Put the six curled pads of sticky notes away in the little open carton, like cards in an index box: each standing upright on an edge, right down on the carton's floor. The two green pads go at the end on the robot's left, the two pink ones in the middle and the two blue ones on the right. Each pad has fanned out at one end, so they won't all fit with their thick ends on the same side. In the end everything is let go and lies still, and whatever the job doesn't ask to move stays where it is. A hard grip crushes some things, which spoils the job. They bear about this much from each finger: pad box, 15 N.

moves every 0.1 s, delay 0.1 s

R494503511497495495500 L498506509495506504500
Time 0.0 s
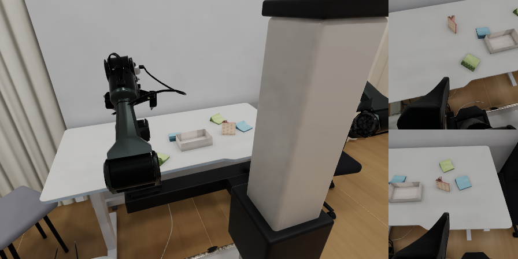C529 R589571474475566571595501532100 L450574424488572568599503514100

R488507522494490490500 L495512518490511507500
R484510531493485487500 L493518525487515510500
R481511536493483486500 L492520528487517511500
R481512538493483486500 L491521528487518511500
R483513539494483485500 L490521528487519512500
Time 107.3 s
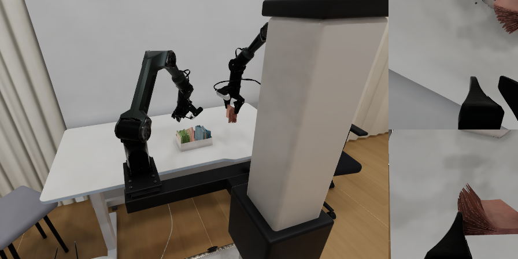C529 R546621522496600503448495585068 L480633524482590539436519426030

L515480477485517512500
L515485473484518511500
L516489470484517510500
L515493471484516508500
L513495474486514507500
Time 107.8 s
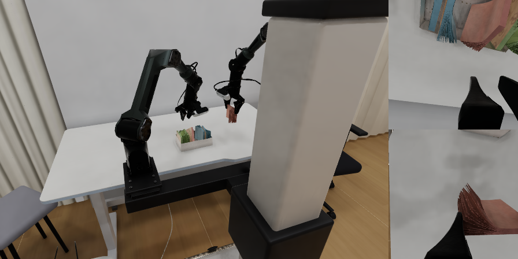C529 R546621522496600503448495585068 L488629514477594523419494442030

L509498478488512506500
L504499485492507504500
L503501487493506503500
L502502488493505503500
L503503488493505503500
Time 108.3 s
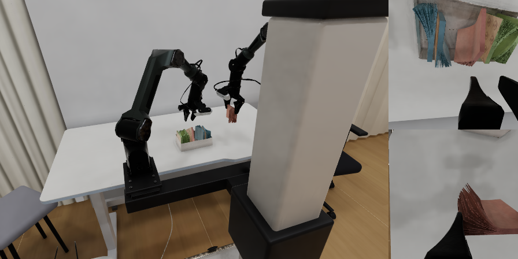C529 R546621522496600503448495585068 L491628508475596515413485453030

L503502489494505503500
L502502489495505503500
L502502490495505503500
L502502490494504503500
L501502491495503503500
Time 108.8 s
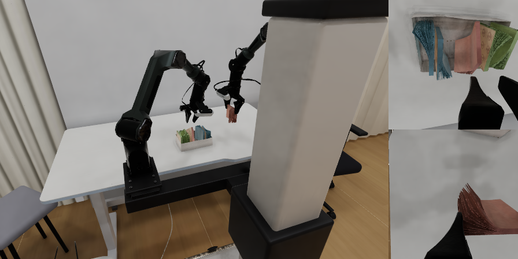C529 R546621522496600503448495585068 L493629504474596511411480460030

L499501493497502503500
L498500496
L497500497
L496500497
L496500498
L497500498
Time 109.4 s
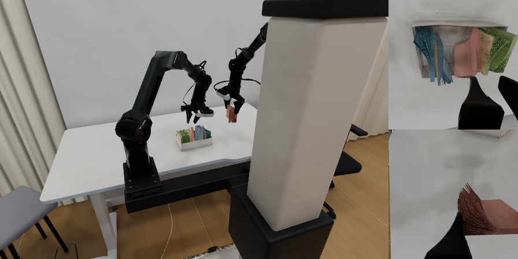C529 R546621522496600503448495585068 L494629503473596509410478461030

L498500498
hold
hold
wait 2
L499509501
L499516501
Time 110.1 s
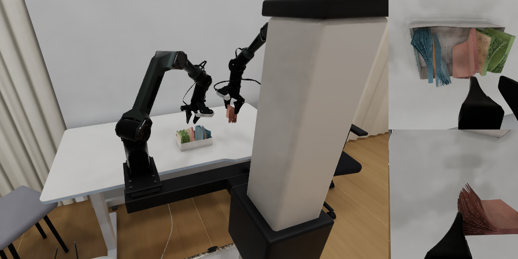C529 R546621522496600503448495585068 L493629503472596508410477462030

L500520501500501501500
L501518503
L501515503
L502512503
L502511503
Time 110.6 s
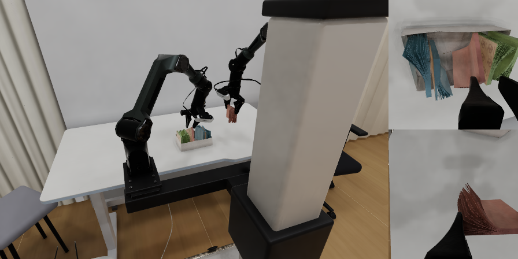C529 R546621522496600503448495585068 L493635502470595508410475464030

L502511503
L501511502
L501511502
L501507502
L501505502
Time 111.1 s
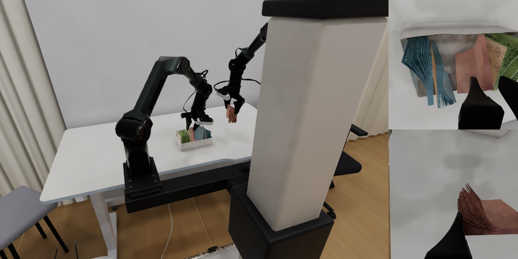C529 R546621522496600503448495585068 L493639502470595508410475464030

L501503502
L500502502
L500502502
L501502502
L500501502
hold
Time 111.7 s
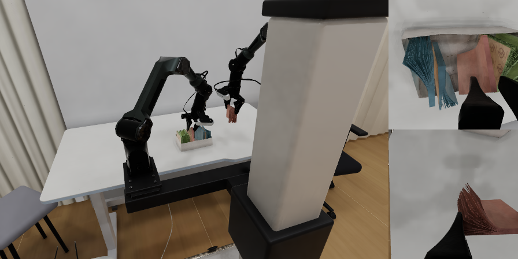C529 R546621522496600503448495585068 L494639503471595509410476463030

hold
hold
hold
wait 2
L500500500500500500469
L500500500500500500469
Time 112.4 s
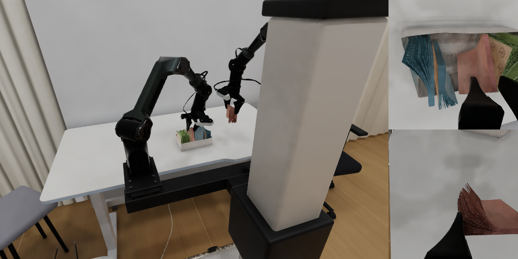C529 R546621522496600503448495585068 L493640503471595509410476463016

L500500500500500500484
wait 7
L500495499501500500498
L500489499
L501488500505500500498
L502486501509500500498
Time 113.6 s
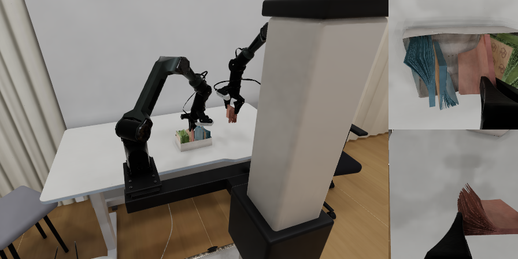C529 R546621522496600503448495585068 L493639502471595509410476462002

L503489501513499500498
L505491501516499500498
L505495500518499501498
L505497499519499501498
L506498499520499500498
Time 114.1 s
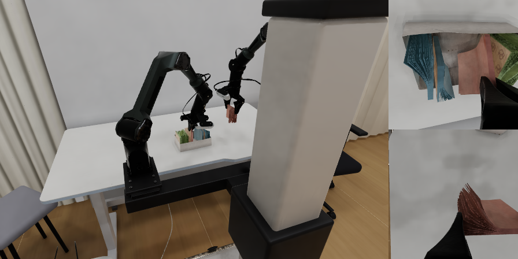C529 R546621522496600503448495585068 L492638501467591526412481457002

L506498498520499500498
L505499497519499500498
L505499497519499500498
L505500497519499500498
L506501497517499500498
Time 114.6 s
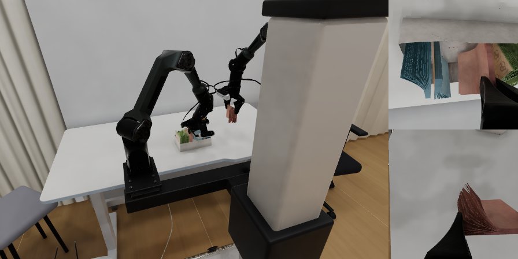C529 R546621522496600503448495585068 L492640498465581547413490451002

L505501497512499500498
L503502497510499501498
L501502497510499501498
L501503496510499501498
L501503496509499501498
